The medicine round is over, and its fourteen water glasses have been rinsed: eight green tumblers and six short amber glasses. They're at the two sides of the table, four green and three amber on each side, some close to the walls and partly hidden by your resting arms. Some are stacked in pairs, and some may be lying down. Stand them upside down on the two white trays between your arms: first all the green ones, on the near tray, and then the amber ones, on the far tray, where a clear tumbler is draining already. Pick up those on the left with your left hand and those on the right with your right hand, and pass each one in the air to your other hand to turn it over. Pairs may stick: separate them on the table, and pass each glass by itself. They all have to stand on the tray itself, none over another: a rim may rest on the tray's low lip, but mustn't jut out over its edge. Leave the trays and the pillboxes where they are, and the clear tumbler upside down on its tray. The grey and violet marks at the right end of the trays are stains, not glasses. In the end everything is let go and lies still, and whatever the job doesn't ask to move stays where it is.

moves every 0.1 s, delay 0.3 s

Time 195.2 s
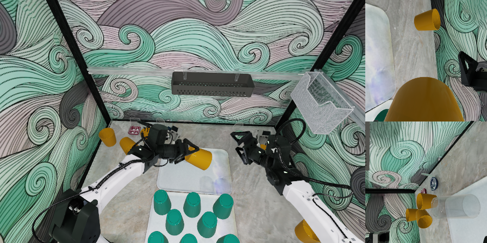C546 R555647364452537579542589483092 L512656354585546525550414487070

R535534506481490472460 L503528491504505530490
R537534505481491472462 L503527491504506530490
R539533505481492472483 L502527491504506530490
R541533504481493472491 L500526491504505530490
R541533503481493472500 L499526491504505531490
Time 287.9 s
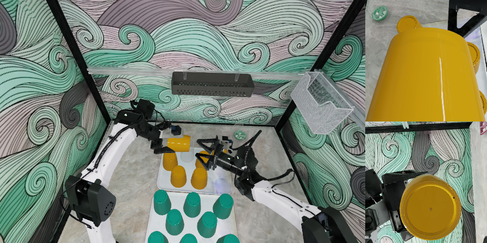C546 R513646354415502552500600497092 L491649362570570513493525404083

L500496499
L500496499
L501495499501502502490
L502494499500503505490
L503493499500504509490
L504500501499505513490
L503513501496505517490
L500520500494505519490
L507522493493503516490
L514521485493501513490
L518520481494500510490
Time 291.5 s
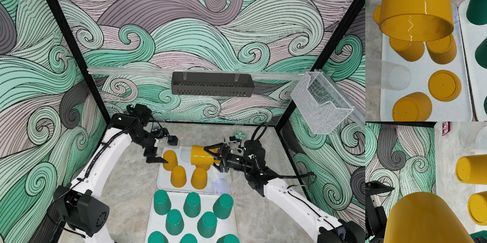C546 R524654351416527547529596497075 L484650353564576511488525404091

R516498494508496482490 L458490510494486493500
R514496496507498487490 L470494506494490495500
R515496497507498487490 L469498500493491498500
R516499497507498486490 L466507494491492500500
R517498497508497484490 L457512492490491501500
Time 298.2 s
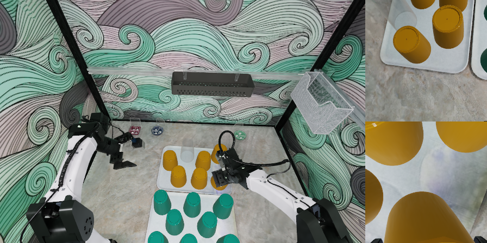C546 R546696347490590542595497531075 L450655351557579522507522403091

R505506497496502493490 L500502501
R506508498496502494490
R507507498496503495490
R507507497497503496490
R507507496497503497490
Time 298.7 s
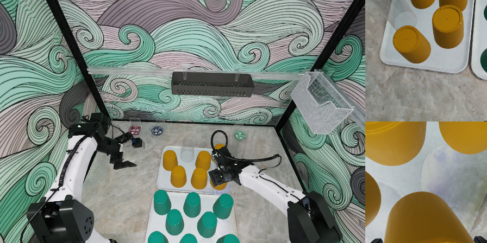C546 R545697348497592540594489532075 L450655351557579522507522403091

R507506496497503497490
R507506496497503497490
R507506496497502497490
R507506496497502497490
R507507496497502497490
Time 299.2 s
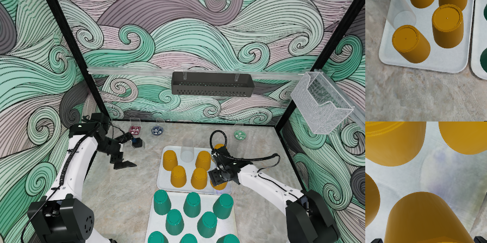C546 R544697348499592539594488532075 L450656351557579521507521402091

R507507496497502497490
R507506496497502497490
R507506496497502497490
R507507496497502497490
R507507496497502497490
R507507496497502497490
R507506496497502497490
R507506496497502497490
R507506496497502497490
R507506496497502497490
R507506496497502497490
R506506496497502497490
R506505496497502497514
R506504496497502497512
R506503496497501498511
R503497498
R500482499
R497471499
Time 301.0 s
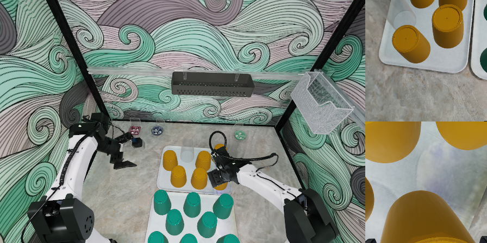C546 R546699348503593537594485531086 L450656351557579521507521402092

R499449500
R501432501502501502500
R518425498502501502500
R534424493
R551433488
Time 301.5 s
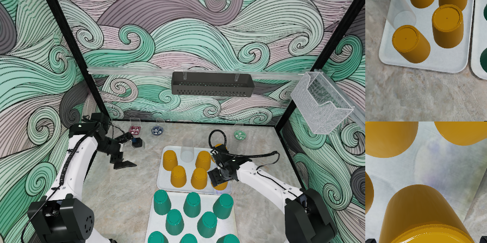C546 R546691348503594535594485531086 L450656351557579521507521402092

R559440487
R554447486498496502500
R547451485498495503500
R534459486499494503500
R523465487500493503500
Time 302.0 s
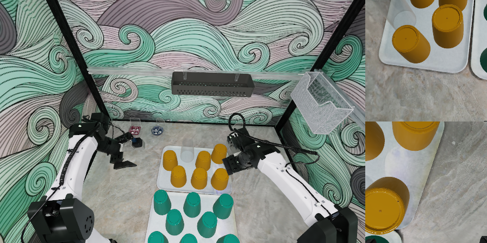C546 R564668348506593537595484526086 L450656351557579521507521402092

R510475488501493503500
R501481490501494504500
R497485492502495504500
R496484494503497504500
R497484496504498504500
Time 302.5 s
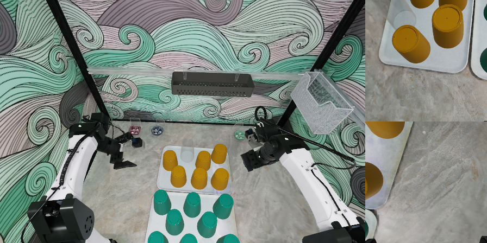C546 R575660346506594534594484529086 L450656351557579521507521402092

R497483496504498504500
R497483497505498504500
R496483497505498504500
R496483497505498505500
R497483497505498505500
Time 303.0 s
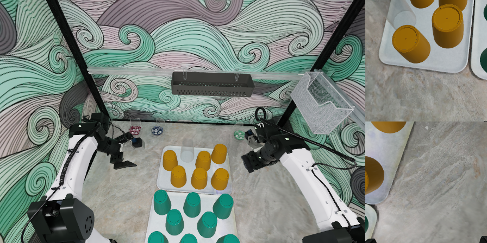C546 R575661345505594532594484530086 L450656351557579521507521402092

R497483497505498504500
R497483498505498504500
R497483498505499504500
R497483497505499504500
R497483497505499504500
R497483498505499504500
R497483498505499504500
R497483498505499504500
R497483498505499504500
R497483497505499504500
R497485497505499504500
R498490498503499503500
R499495499
R499497500
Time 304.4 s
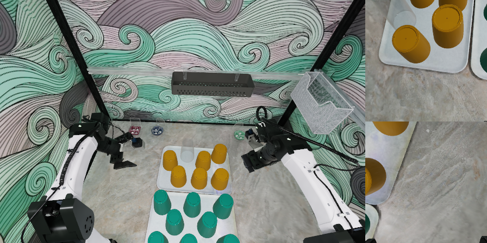C546 R575658345504594535594485530086 L450656351557579521507521402092

R499497500
R499497500
R499497500
R499497500
R500497500
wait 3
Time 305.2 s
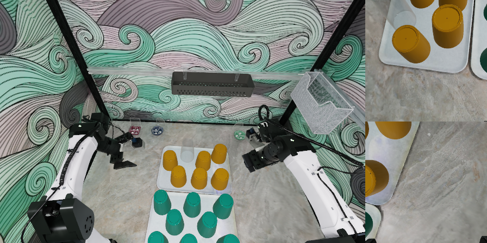C546 R574657345502593536594486530086 L450656351557579521507521402092

hold
hold
hold
hold
hold
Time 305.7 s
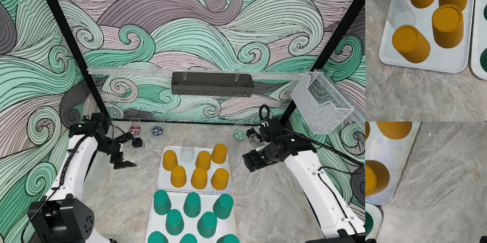C546 R574656345502593536594486531086 L450656351557579521507521402092

done
